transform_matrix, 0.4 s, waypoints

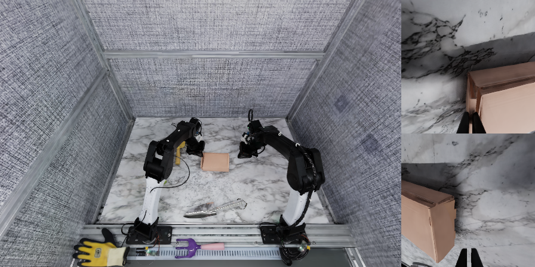R 369 -148 79, 4 42 -91, -6 -91 -42, 5. L 397 67 48, -9 -40 -91, -11 -91 41, 4. Camera -124 72 881, 64 0 -77, 0 -100 0
right matrix: 0.998 -0.055 0.037 0.369 -0.066 -0.907 0.417 -0.148 0.011 -0.418 -0.908 0.079; gripper: 0.005
left matrix: 0.990 -0.106 -0.093 0.397 -0.135 -0.907 -0.400 0.067 -0.042 0.409 -0.912 0.048; gripper: 0.004

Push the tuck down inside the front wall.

right matrix: 0.993 -0.121 -0.004 0.374 -0.120 -0.990 0.074 -0.127 -0.013 -0.073 -0.997 0.079; gripper: 0.009
left matrix: 0.992 -0.079 -0.099 0.399 -0.124 -0.763 -0.634 0.062 -0.025 0.641 -0.767 0.043; gripper: 0.000
